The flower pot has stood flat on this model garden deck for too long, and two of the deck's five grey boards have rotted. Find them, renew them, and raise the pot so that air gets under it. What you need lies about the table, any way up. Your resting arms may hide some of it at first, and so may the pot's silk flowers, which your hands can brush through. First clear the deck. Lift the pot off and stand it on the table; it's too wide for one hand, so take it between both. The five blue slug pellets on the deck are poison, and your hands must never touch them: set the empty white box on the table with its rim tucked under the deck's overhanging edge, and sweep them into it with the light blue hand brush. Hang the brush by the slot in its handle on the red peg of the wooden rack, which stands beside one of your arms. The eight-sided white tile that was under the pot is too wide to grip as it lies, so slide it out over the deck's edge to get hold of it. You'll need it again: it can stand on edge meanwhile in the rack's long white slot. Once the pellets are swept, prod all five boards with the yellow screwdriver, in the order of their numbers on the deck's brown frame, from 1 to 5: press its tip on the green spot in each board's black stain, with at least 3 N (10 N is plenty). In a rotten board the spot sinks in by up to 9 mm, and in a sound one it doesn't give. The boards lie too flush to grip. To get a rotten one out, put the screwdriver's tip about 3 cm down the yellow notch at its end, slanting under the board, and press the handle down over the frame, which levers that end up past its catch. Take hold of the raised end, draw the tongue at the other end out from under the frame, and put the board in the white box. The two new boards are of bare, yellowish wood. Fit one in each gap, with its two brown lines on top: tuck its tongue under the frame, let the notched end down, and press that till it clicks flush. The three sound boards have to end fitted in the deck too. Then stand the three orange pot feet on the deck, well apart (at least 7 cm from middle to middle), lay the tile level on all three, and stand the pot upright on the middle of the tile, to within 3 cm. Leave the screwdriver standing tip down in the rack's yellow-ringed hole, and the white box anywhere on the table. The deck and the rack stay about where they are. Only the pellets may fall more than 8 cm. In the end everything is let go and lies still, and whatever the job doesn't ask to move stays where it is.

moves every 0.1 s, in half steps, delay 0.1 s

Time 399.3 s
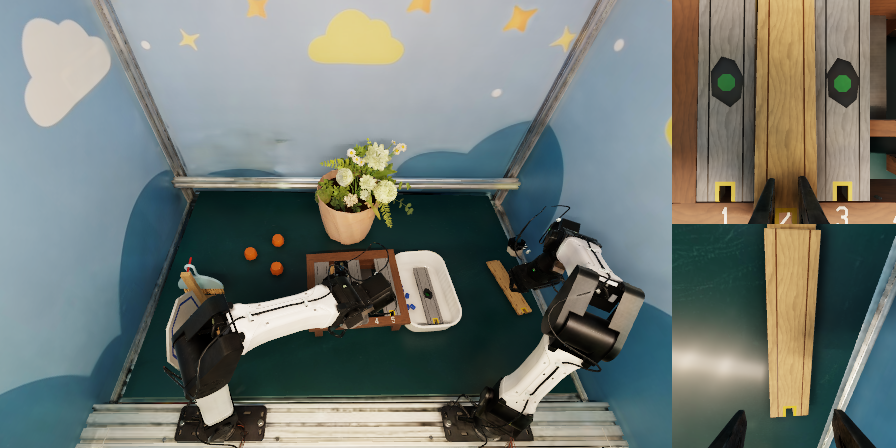C550 R637704359505599514597492522060 L507695336497589545600499509014

L498438486
L486462489
L479484492
L481492493501498506500
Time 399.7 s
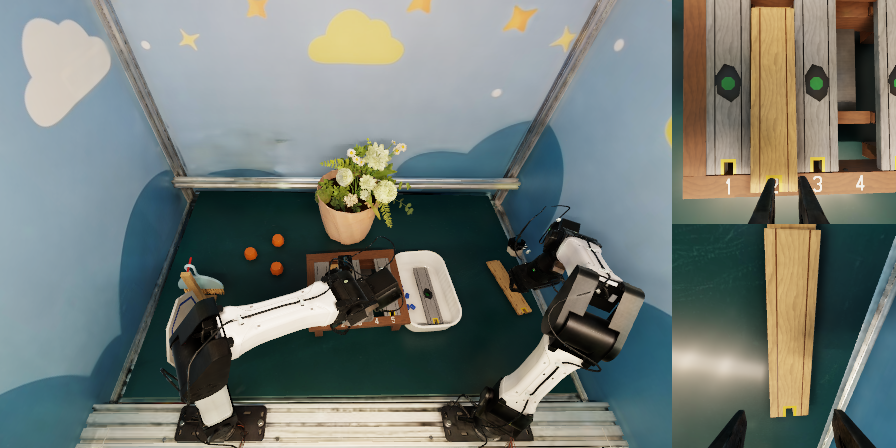C550 R637704359505599514597492522060 L509688335499589545600497507014

L487492495
L488492499
L491490500
L494490501
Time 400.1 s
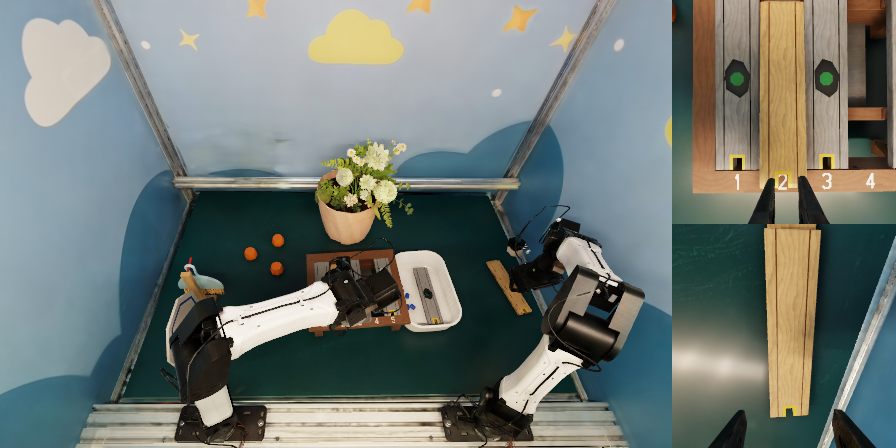C550 R637704359505599514597492522060 L508688334497590544600500508014

L496492502
hold
hold
hold
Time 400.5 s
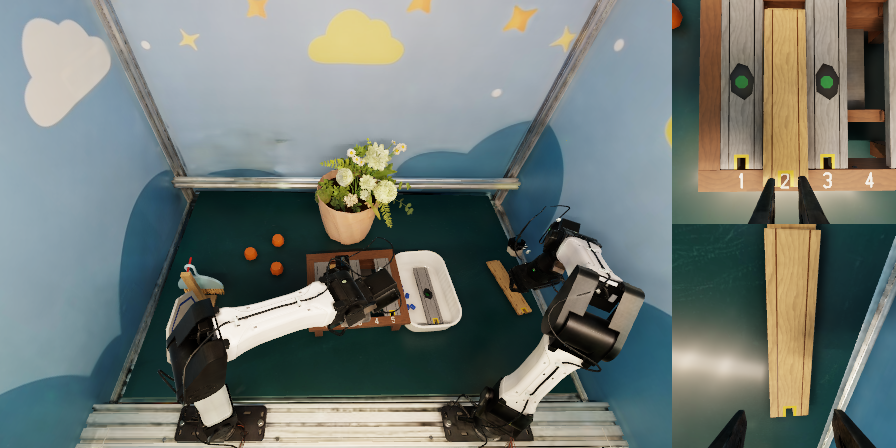C550 R637704359505599514597492522060 L507686334497589546600499508014

hold
L503516479
L503530459
L501544446
L497550446
